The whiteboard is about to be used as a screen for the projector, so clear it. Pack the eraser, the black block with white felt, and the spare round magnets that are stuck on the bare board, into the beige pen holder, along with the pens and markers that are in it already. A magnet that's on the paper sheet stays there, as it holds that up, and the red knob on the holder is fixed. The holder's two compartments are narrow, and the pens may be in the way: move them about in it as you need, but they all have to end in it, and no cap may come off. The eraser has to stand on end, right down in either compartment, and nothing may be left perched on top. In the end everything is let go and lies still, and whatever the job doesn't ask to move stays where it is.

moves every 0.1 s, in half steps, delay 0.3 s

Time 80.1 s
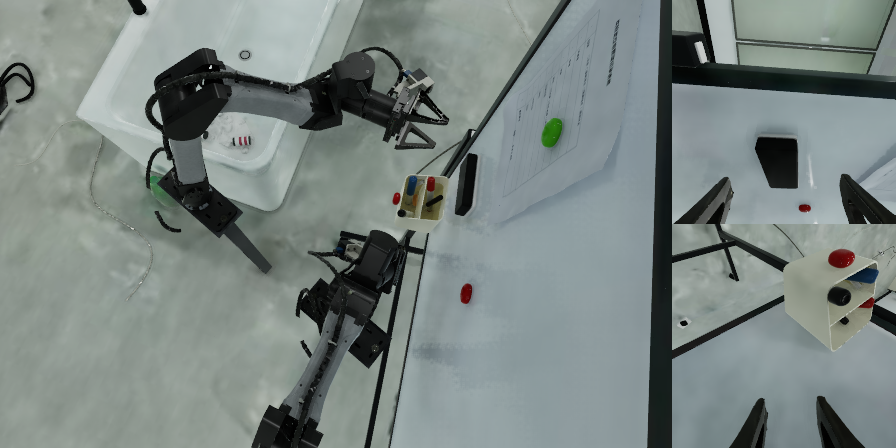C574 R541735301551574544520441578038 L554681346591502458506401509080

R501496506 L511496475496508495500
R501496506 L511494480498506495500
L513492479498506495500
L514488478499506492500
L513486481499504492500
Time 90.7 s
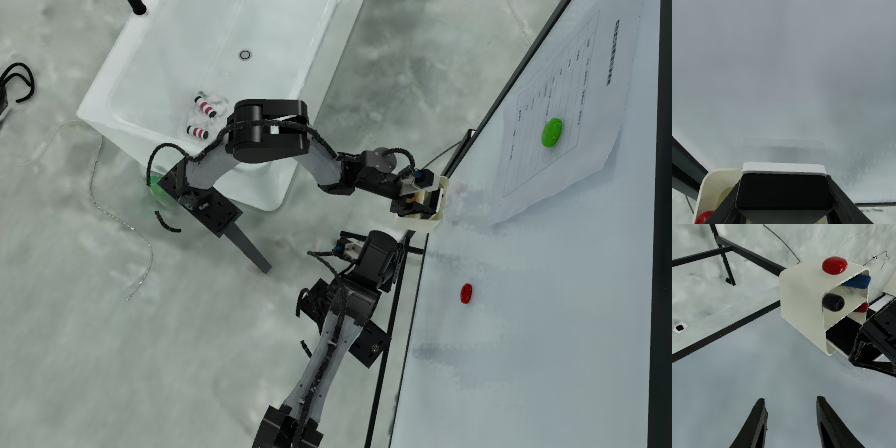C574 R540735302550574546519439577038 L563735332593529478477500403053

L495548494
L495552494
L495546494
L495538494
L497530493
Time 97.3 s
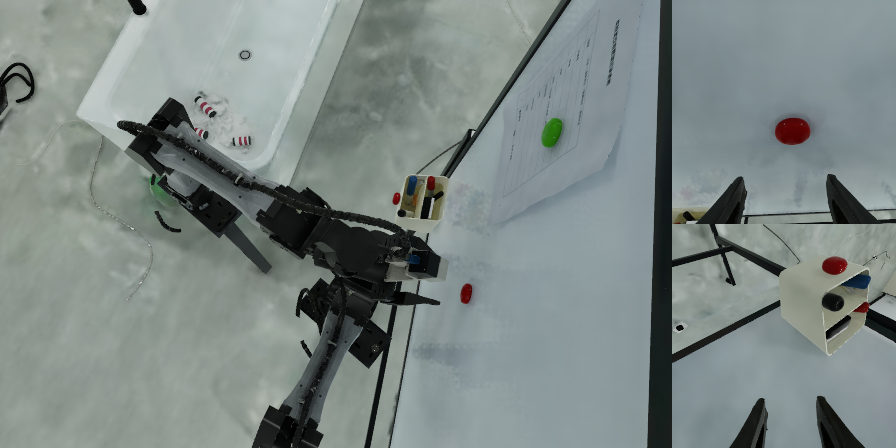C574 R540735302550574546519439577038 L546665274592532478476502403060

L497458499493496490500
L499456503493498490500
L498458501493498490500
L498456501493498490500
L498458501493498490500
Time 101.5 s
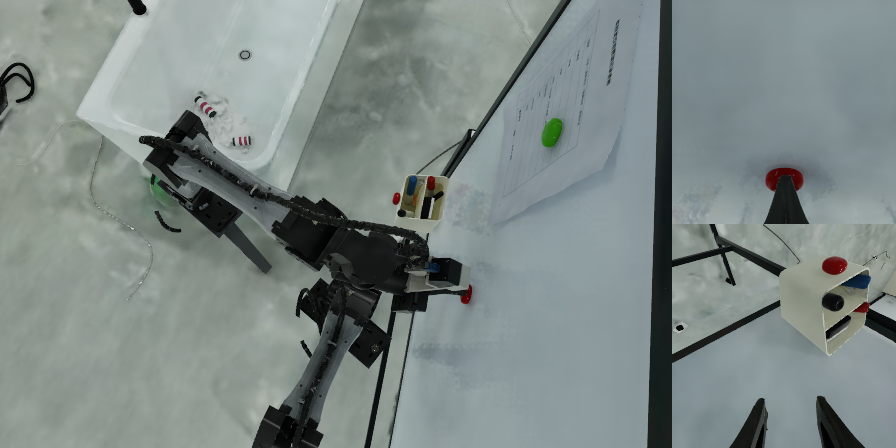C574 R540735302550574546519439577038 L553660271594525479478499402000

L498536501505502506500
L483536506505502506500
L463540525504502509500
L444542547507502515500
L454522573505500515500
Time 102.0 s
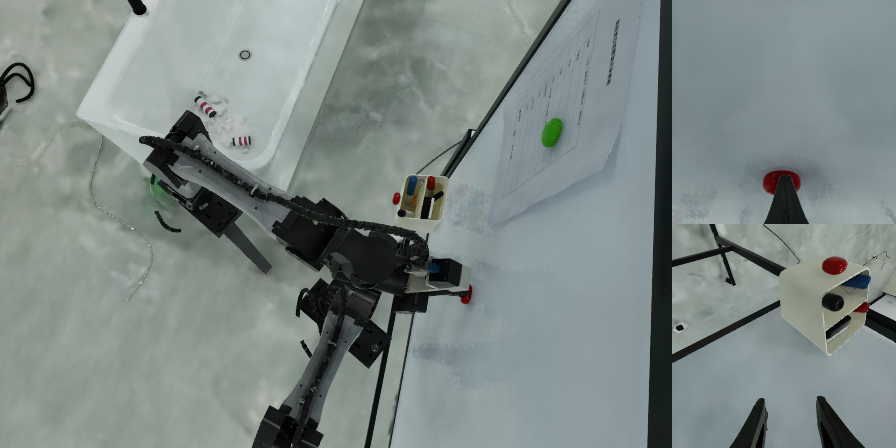C574 R540735302550574546519439577038 L553660271595524478478499403000

L467484592500498511500
L479474595500498509500
L483494593503500516500
L482516587505504522500
L483524584507506525500
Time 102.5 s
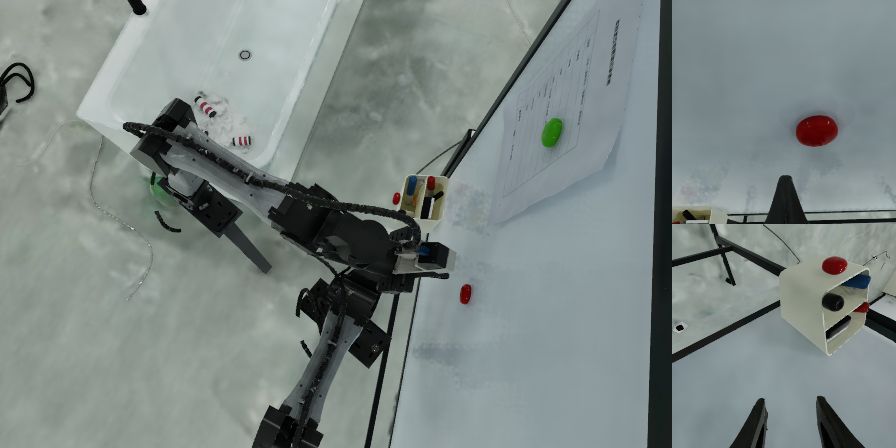C574 R540735302550574546519439577038 L550667283592533480479500402000

L481524585507506525500
L478518582506506524500
L478510578506506519500
L479512571506506517500
L481516565506506517500
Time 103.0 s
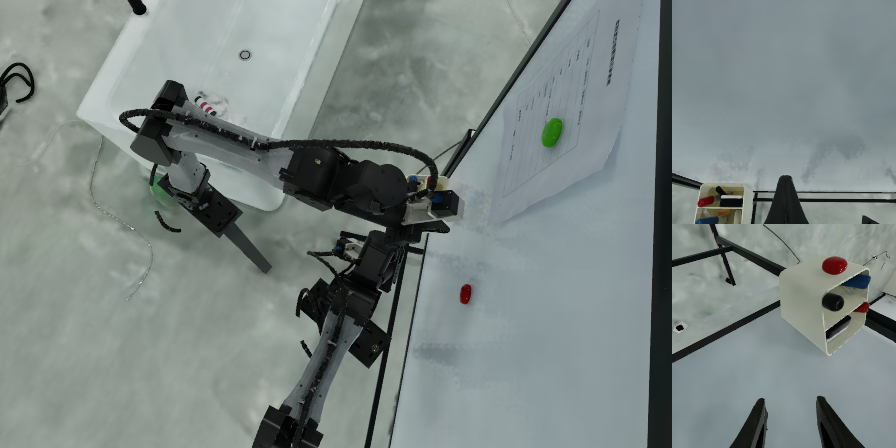C574 R540735302550574546519439577038 L552675302586548482480499402000

L482524563504506518500
L484538558504506518500
L486554552505506520500
L488570547505506522500
L488592541507506525500
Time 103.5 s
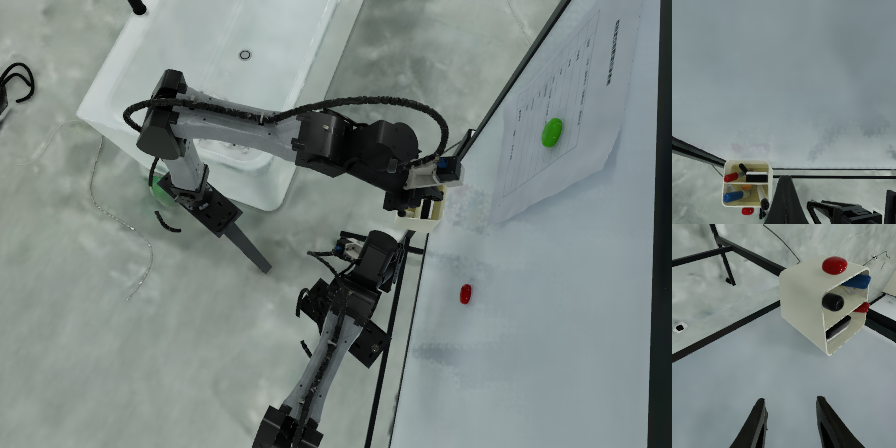C574 R540735302550574546519439577038 L551680318581557483480499402000

L485604540505506526500
L483606536505506526500
L484602533504504524500
L487596530505504520500
L488594527504504518500
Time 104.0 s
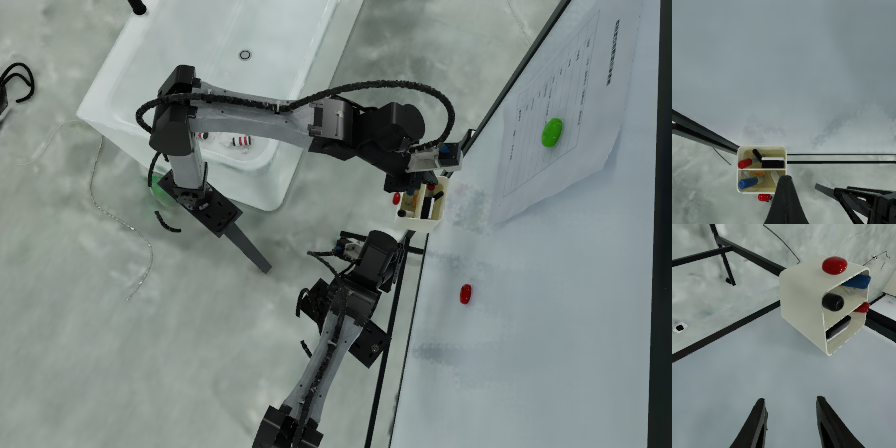C574 R540735302550574546519439577038 L552696329573567484479499402000

L488596527506504517500
L489594525505504515500
L490594522505502515500
L491590519504502514500
L490582517503502512500
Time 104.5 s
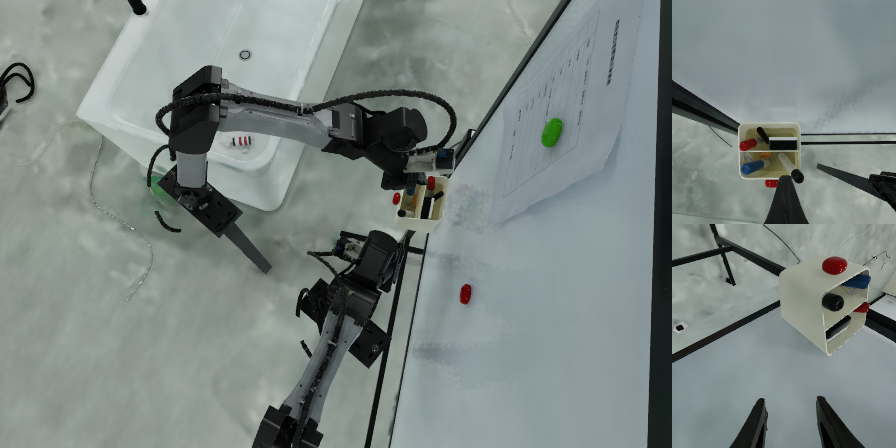C574 R540735302550574546519439577038 L551714336565575485478499402000

L489570514502502510500
L490558511502502510500
L492540506501502508500
L489534505501502506500
L488530503501502506500
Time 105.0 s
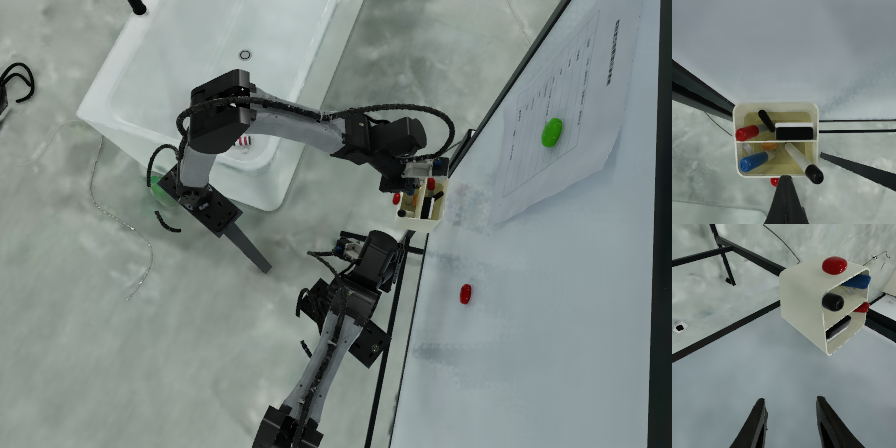C574 R540735302550574546519439577038 L551728339560579486478500402000

L486532504501502506500
L486536504501502508500
L484536503500500511500
L484536503500500511500
L484532503500500509500
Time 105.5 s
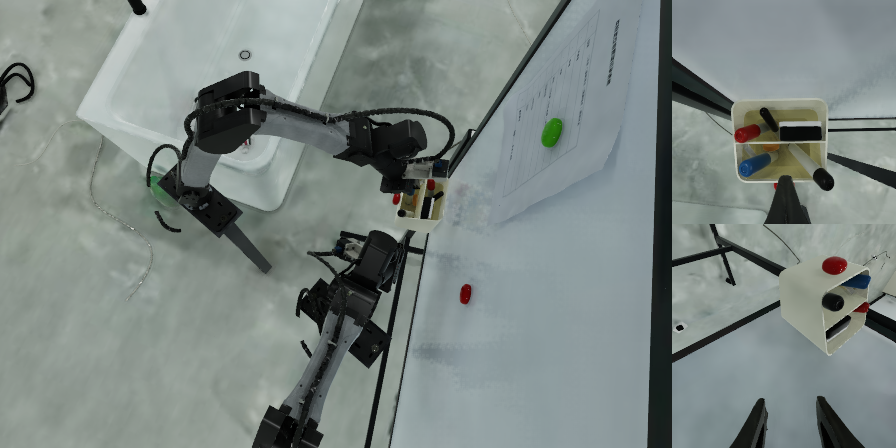C574 R540735302550574546519439577038 L552732340559579486478500403000

L484526503501500508500
L484520503501500506500
L483518501501500506500
L483518501501500506500
L483518501501500508500
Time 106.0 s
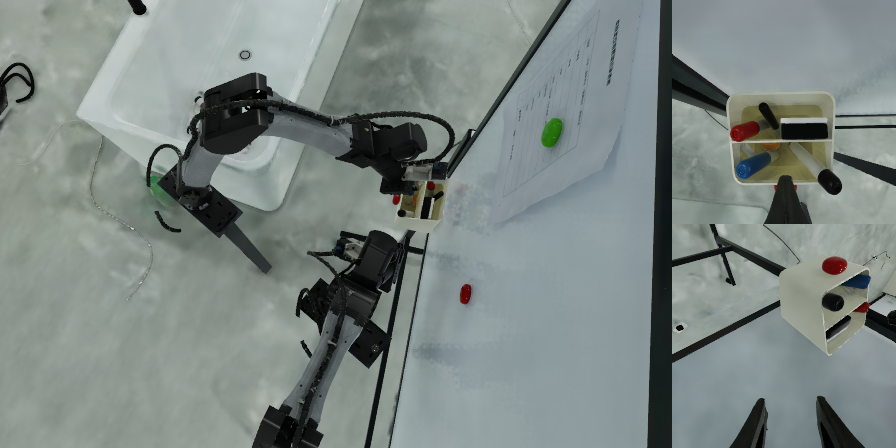C574 R540735302550574546519439577038 L552734340558580487478500403000

L483516501500500509500
L483514501499500507500
L485514500501500506500
L487510499
L495502498
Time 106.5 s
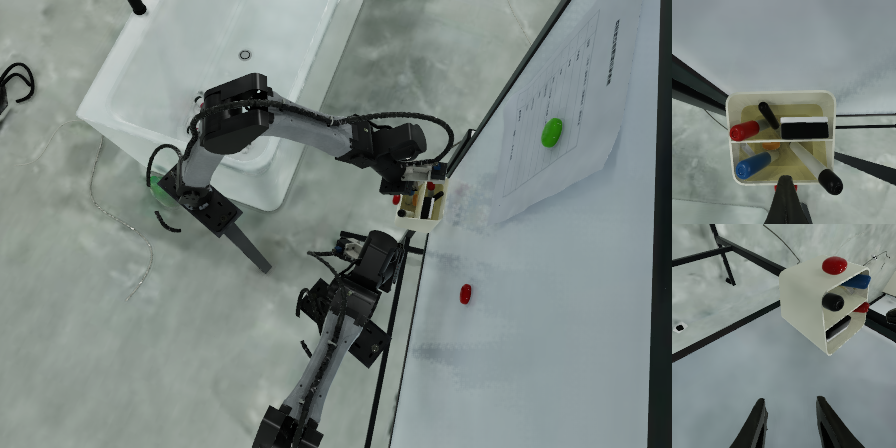C574 R540735302550574546519439577038 L551735340558580487478500403000

hold
hold
L502496499
L503496501
L503496501
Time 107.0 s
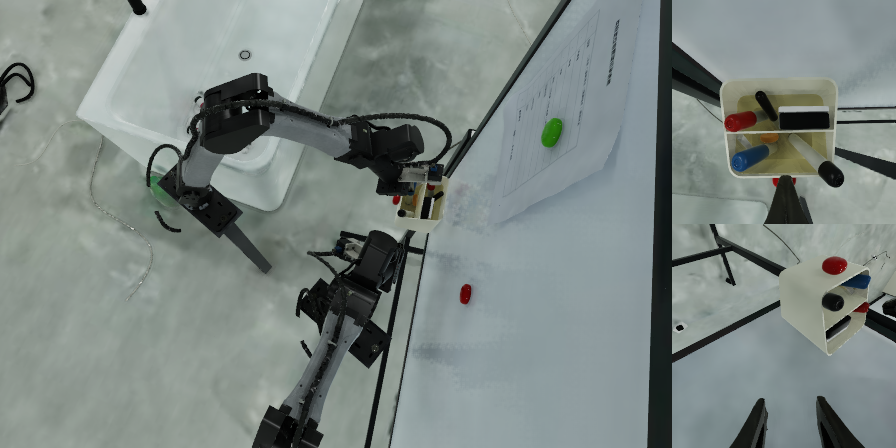C574 R540735302550574546519439577038 L549737341556582487478499403000

L503496501
L503496501
L503496501
L503496501
L502460495498500495540
L504424489498500490540
L504378480496500482540
L513332475495500474517
L515352476495500474509
L515352465493500475500
L504366455492500477500
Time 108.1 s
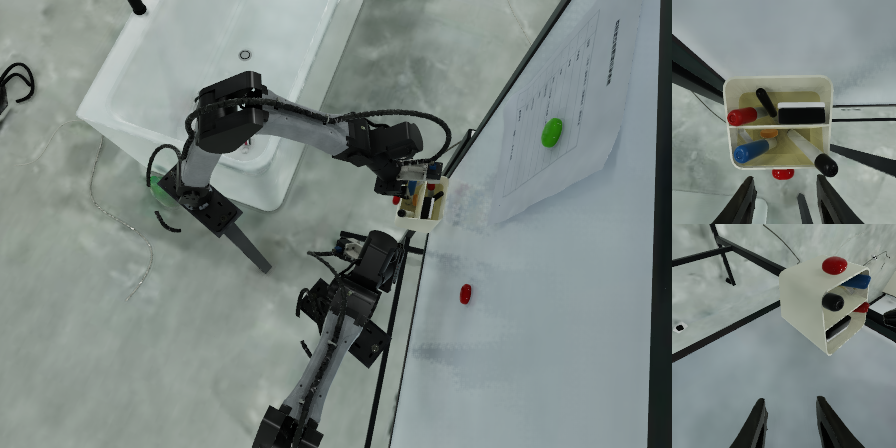C574 R540735302550574546519439577038 L548729340557581487478500402054

L499358439489500476500
L500336428489500470500
L503366448493498475500
L501372443492496473500
L499380435490496474500
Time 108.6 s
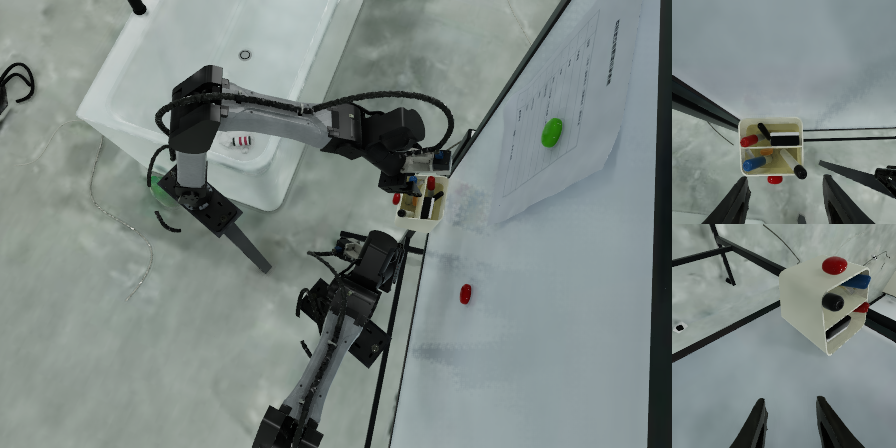C574 R540735302550574546519439577038 L550705332568571484476500403055

L495376410490496472500
L497358392488498464500
L497366401490496463500
L499380415489494466500
L503394429490490467500
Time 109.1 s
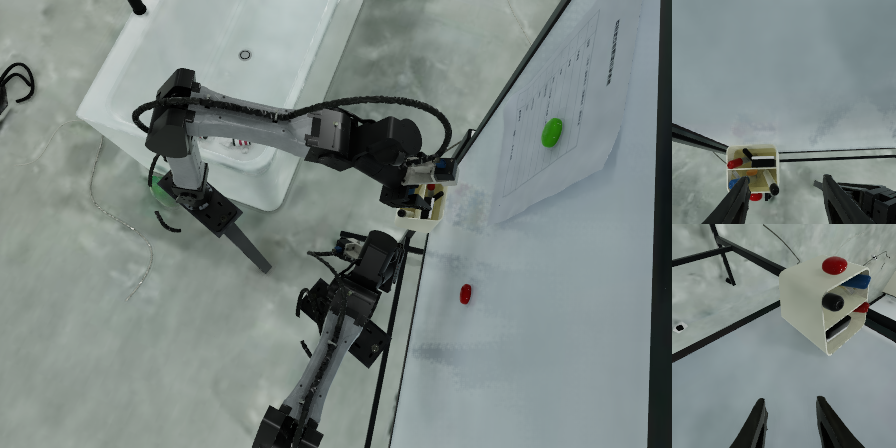C574 R540735302550574546519439577038 L550686313577560479474500403055

L505412452490490472500
L503416448490492472500
L502416440489492470500
L501410423490494467500
L503416437489496470500
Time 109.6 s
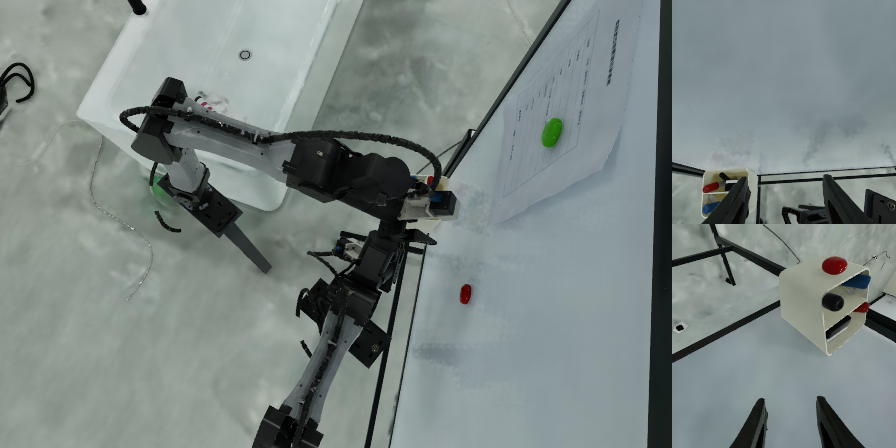C574 R540735302550574546519439577038 L549677299583551479475502403055

L506424440487494471500
L509438446489492474500
L507444442489492476500
L507452438490496478500
L508460459490496483500
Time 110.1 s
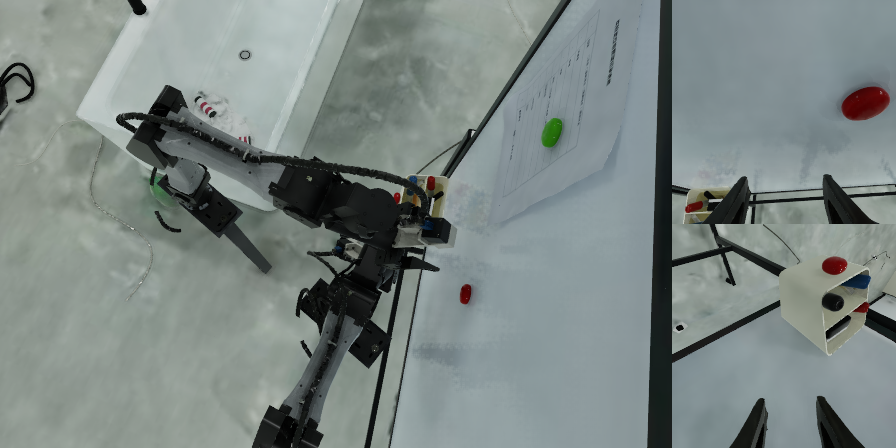C574 R540735302550574546519439577038 L548670288588542479475502403055

L511464471491494484500
L510462474491494484500
L508462468491496484500
L506466469492498486500
L506468473490498487500
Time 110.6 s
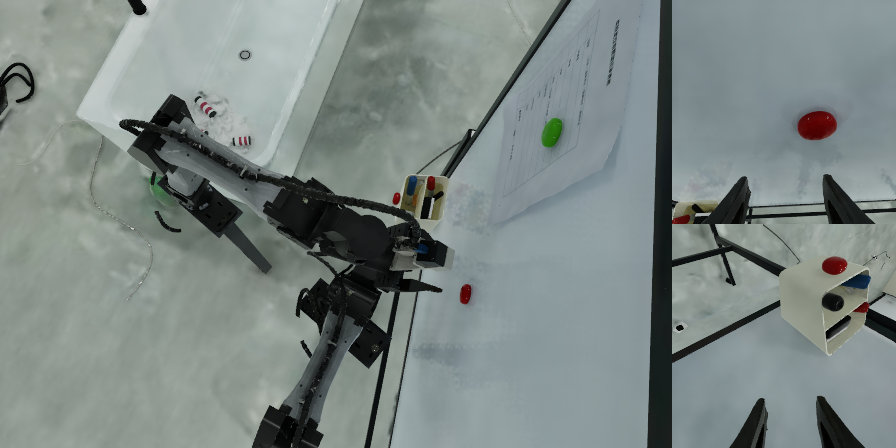C574 R540735302550574546519439577038 L548667279591536479476503403055

L506468475490498487500
L506468473490498487500
L506470473491498489500
L505470478491498489500
L506472484491498491500
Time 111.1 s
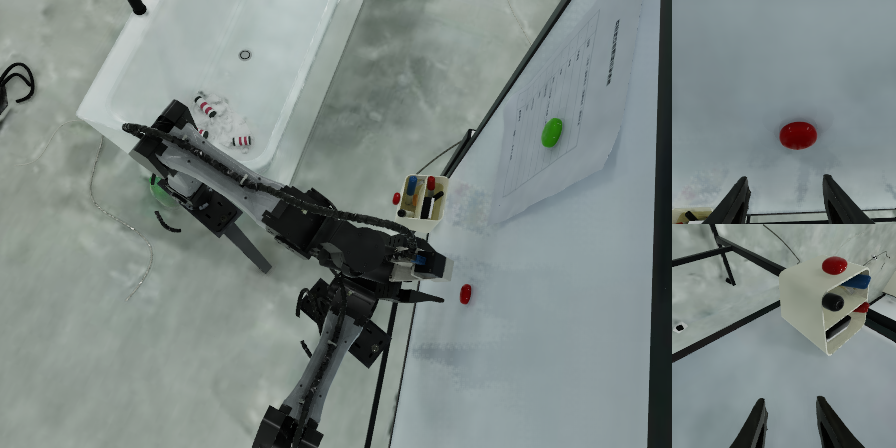C574 R540735302550574546519439577038 L548666275592532479476503403055

L504472489491498491500
L505474491492498493500
L504474489492498493500
L504474489492500493500
L504478489492500493500
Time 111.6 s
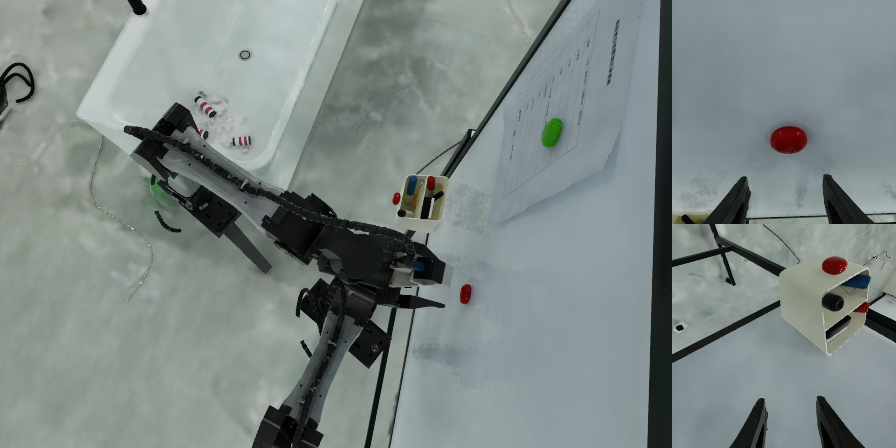C574 R540735302550574546519439577038 L548666274593532479477503403055

L502486495496500495500
L503494497
hold
hold
hold
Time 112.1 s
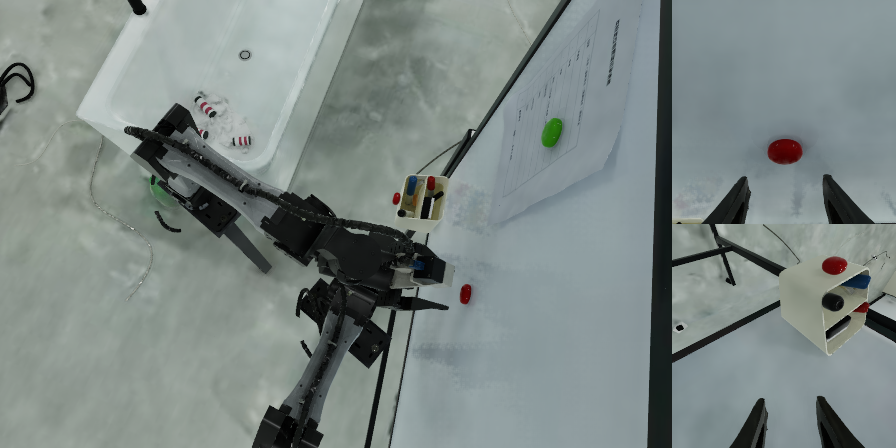C574 R540735302550574546519439577038 L548663272594528478477501403055

hold
L512506497500500500491
L520510495500500500491
L528510494500500500494
L520510500
L519504503
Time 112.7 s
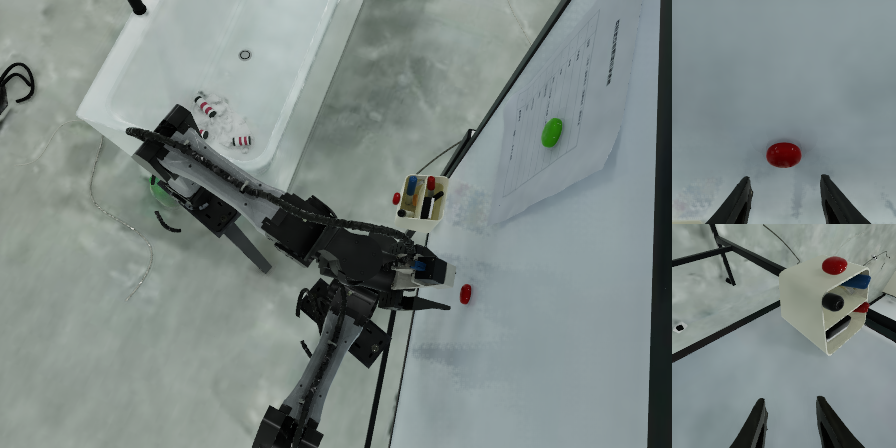C574 R540735302550574546519439577038 L550663272594527478477500403047

L517500503
L521500502
L518502501
L517506503
L520504504
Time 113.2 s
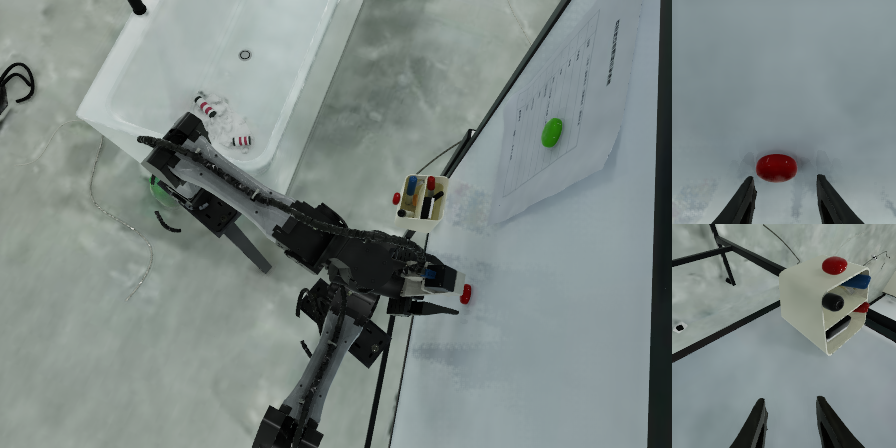C574 R540735302550574546519439577038 L553664269594527478477500403046

L515504504
L511504506
L508504507
L508504507
L508504507
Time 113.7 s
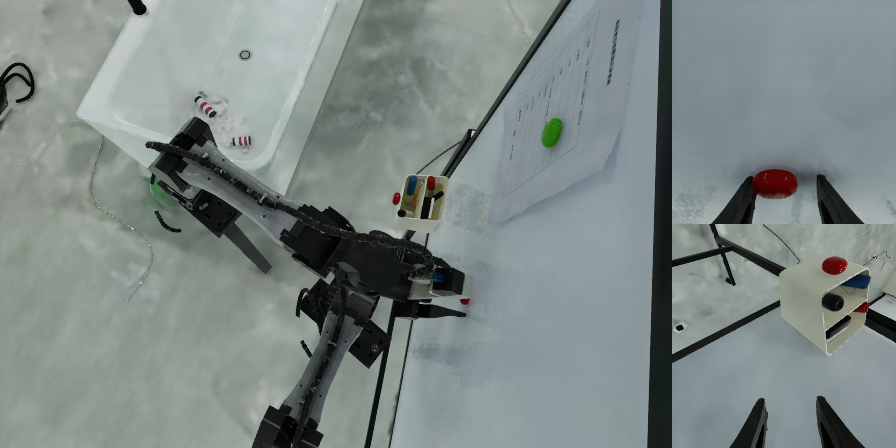C574 R540735302550574546519439577038 L555665269594527479478500403046

L508504507
L508504507
L507504506
L508504507
L508504507
L508504507
L505504506
L505504506
L505504506
L505504506500500500460
L505504506500500500460
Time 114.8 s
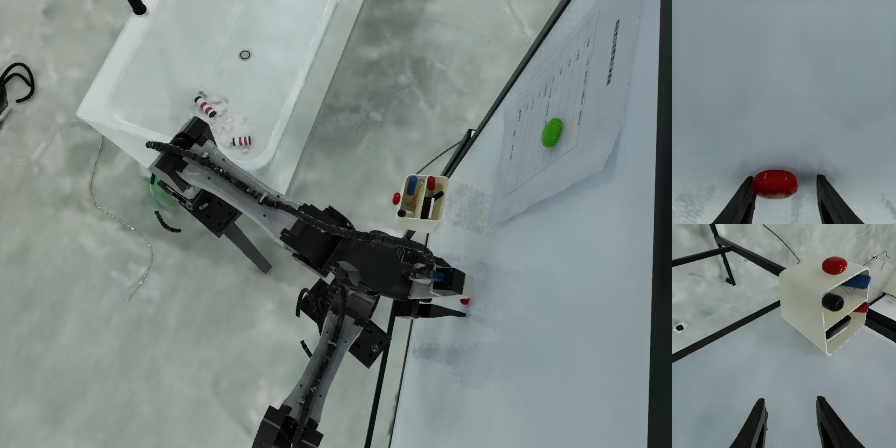C574 R540735302550574546519439577038 L555665269594527478477500403046

L507504506500500500470
L505504506500500500470
L506502508500500500470
L505504506
L505502506
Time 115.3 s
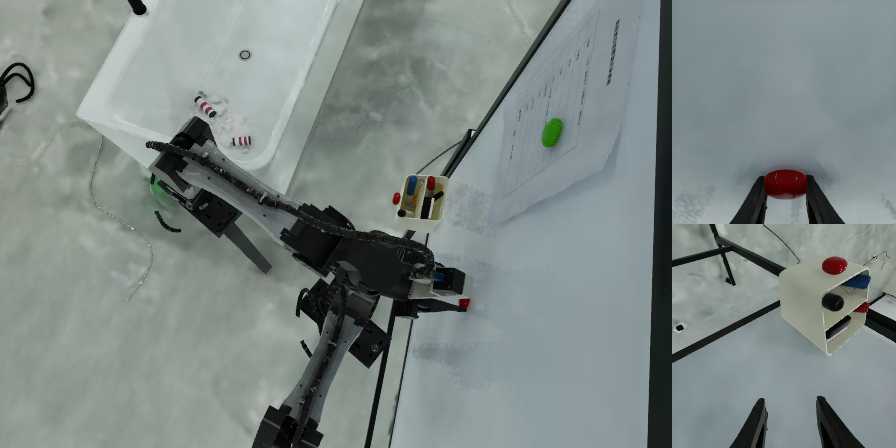C574 R540735302550574546519439577038 L555665269594527478477500403030

L505504506
L505504506
L505504506
L506504508
L505502506
L505502506
L505502506
L505502506
L505502506
L505504506
L505502506
L490502511
L473502514
L454506534502500504490
L432506554503500507490
L438480543
L456464557499500503490
L476476570500500509490
L484506586504500518490
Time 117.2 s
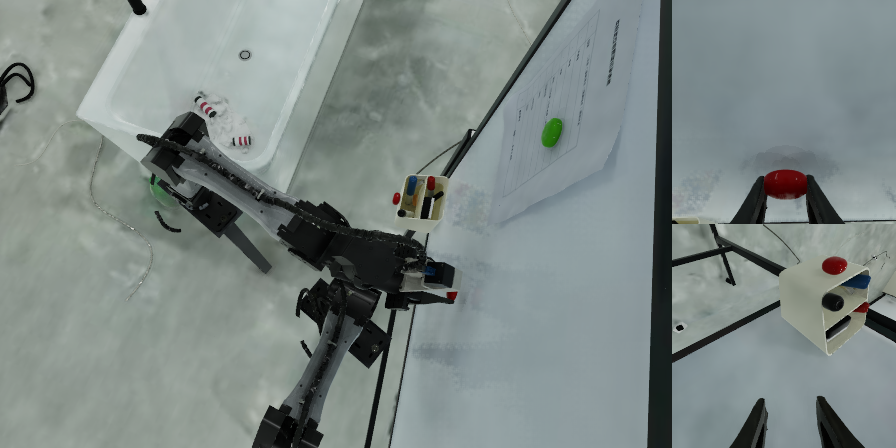C574 R540735302550574546519439577038 L550671275592532479478501403030

L482522591506502524490
L477524585507506525490
L473522578507508525490
L472514550506508519490
L473510547506510517490
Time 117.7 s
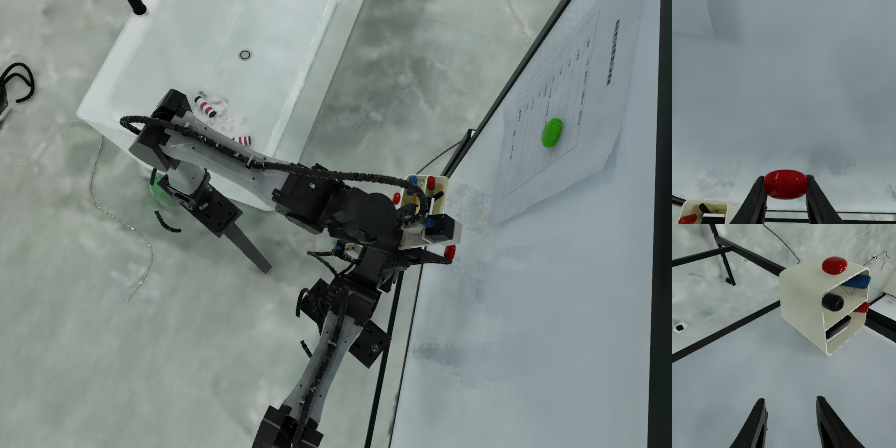C574 R540735302550574546519439577038 L552669292591538482481499402030

L474506555506510517490
L477506567506508517490
L478494554505506511490
L479500547505508511490
L479510542504510514490
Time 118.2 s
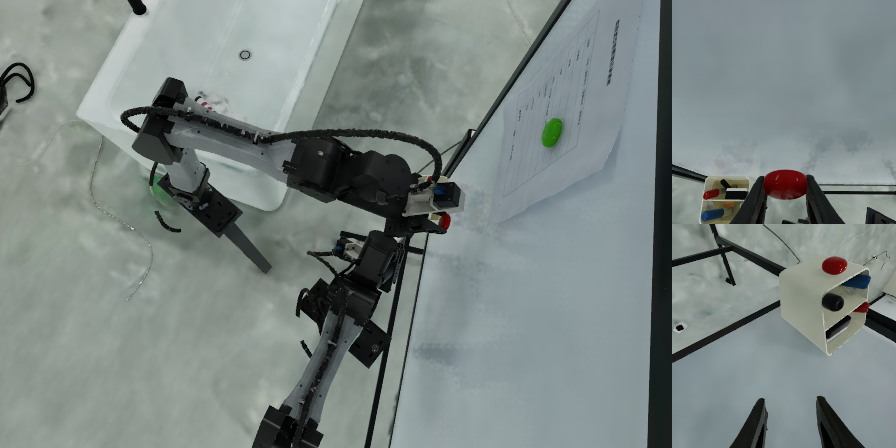C574 R540735302550574546519439577038 L552676307585551482480499402030

L483520554506510517490
L484514542504506514490
L486534537506506517490
L488556532506508519490
L489574538506508524490
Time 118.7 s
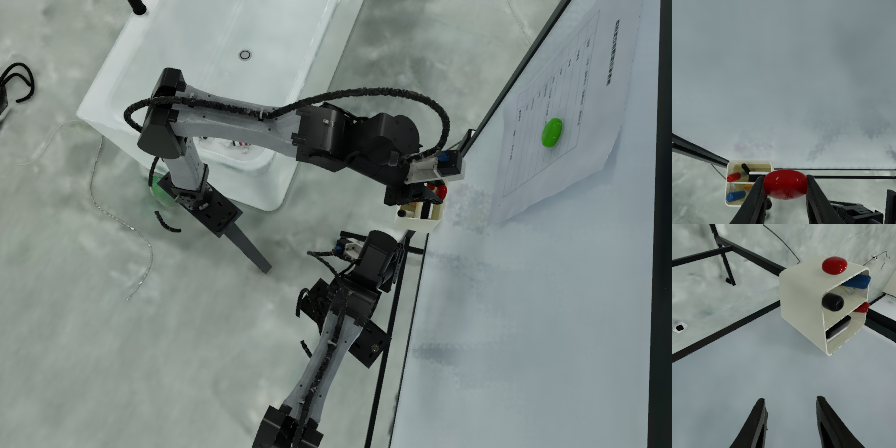C574 R540735302550574546519439577038 L552678321581556484481499402030

L487560530505506520490
L485568526505506520490
L482578519505508520490
L483596521504508524490
L484582514505508520490
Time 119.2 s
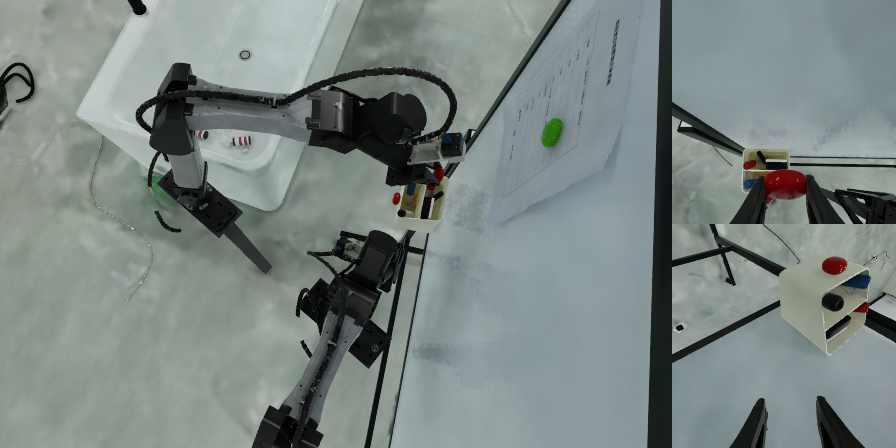C574 R540735302550574546519439577038 L553687330576563485481500402030

L485582515504506518490
L484582509505506515490
L487592510503506516490
L487576506502504514490
L489578509502504514490
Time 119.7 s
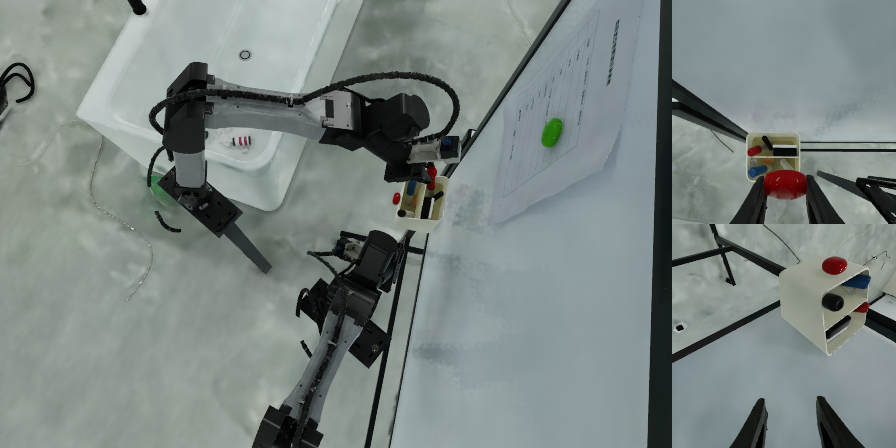C574 R540735302550574546519439577038 L552702335569571485479500402030

L488578508503504512490
L490590511504506514490
L485576507504506514490
L487578506504504514490
L489578505503504512490
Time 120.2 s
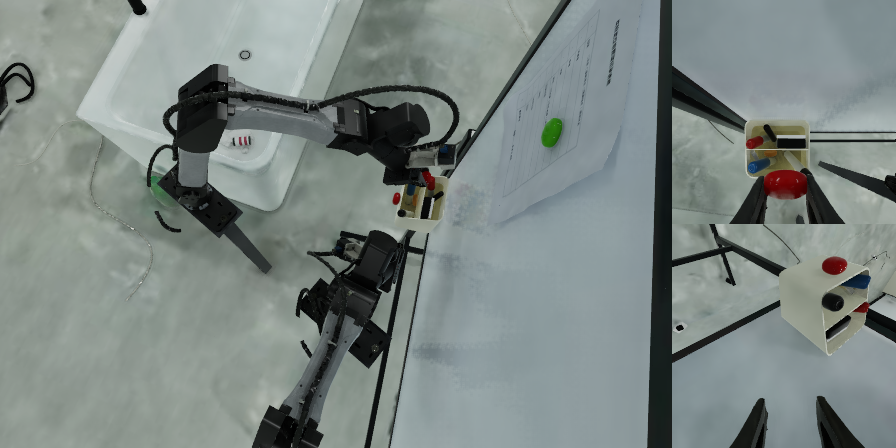C574 R540735302550574546519439577038 L552715338564575486480499402030

L490584507503504512490
L490598507502504514490
L493602503501504513490
L495592498501504508490
L496584491501504506490
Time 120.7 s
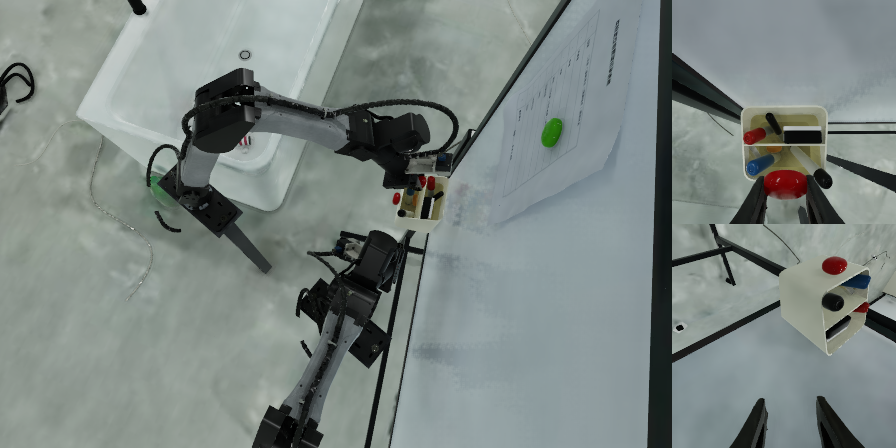C574 R540735302550574546519439577038 L552729342559580487479500402030

L498570490502504504490
L500554489
L497548488
L492544488
L488542488501504506490
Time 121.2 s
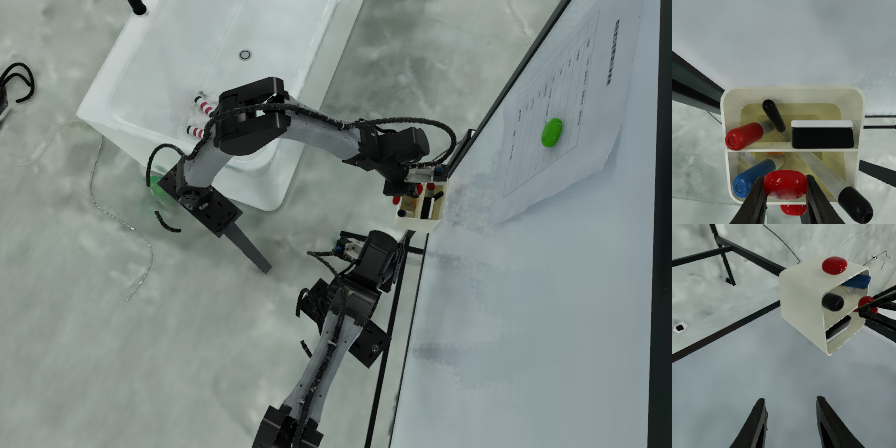C574 R540735302550574546519439577038 L555745342558581487479499402030

L484540489501504506490
L483534490501502506490
L482532488501504506490
L482532488501504508490
L482536488501502508490
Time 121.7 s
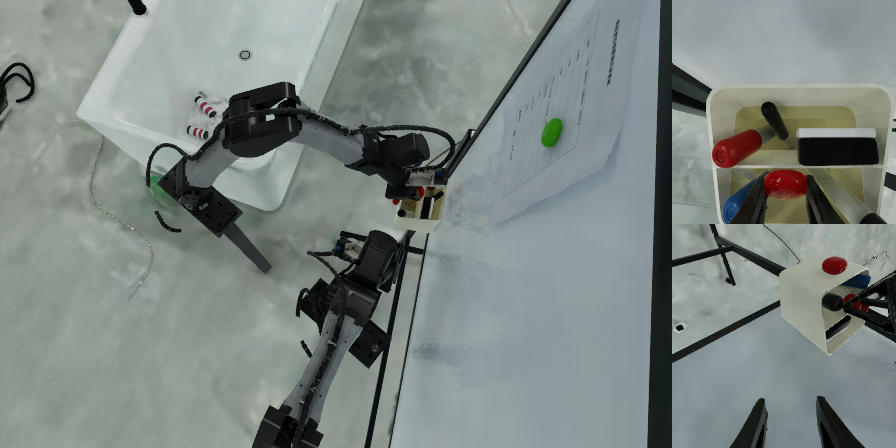C574 R540735302550574546519439577038 L556749343559580487479500402030

L482542488501502508490
L482542488501502508490
L482540488501502508490
L482540488501502508490
L482540488501502508490
L482540488501502508490
L482542488501502508490
L482540488501502508490
L482540488501502508490
L482540488501502508490
L482540488501502508490
L482540488501502508490
L482540488501502508490
L482540488501502508490
L500500500500500500490
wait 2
L499502494
L493500490501502502490
L490500487500502504490
L486500489
L480498489501502506490
L476498485501504508490
L474498485500504509490
L474498485500504509490
L476496485501504508490
L476496486501504508490
L478496486501504506490
L482494488501504506490
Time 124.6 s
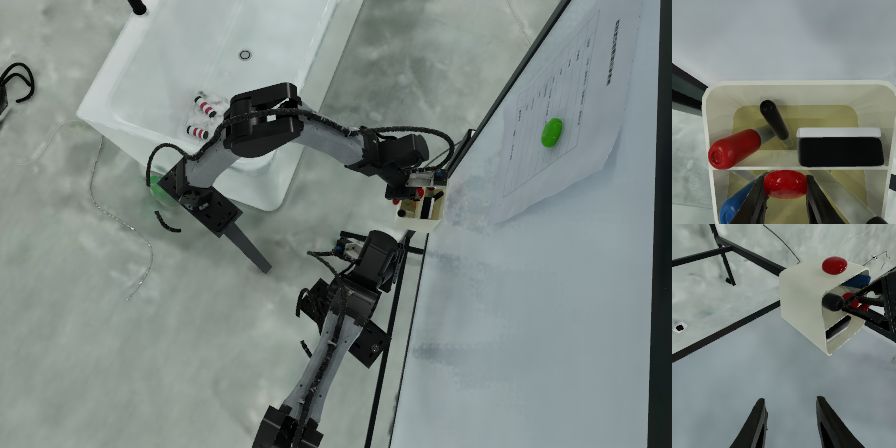C574 R540735302550574546519439577038 L556750342558580487479500402030

L488488492
L497484497
L502486499
L503494501
hold
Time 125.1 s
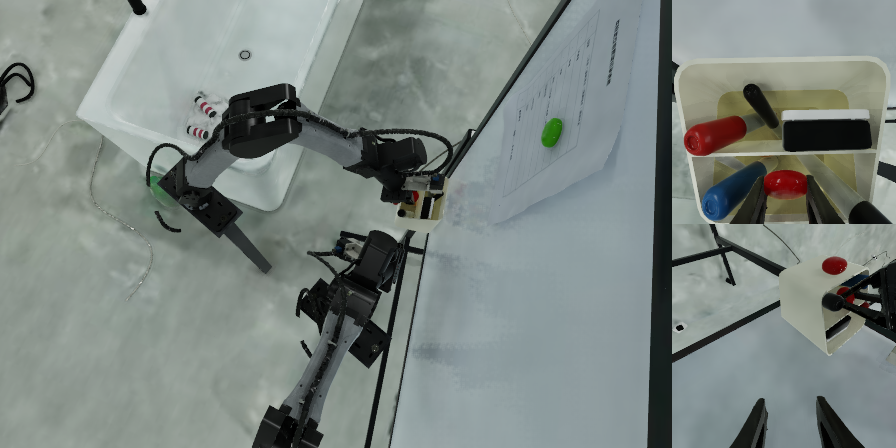C574 R540735302550574546519439577038 L553749341555582486477499403030

L500504500
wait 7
L502512499
L502518499
L502520499
L502526499
L501534497
L499538498
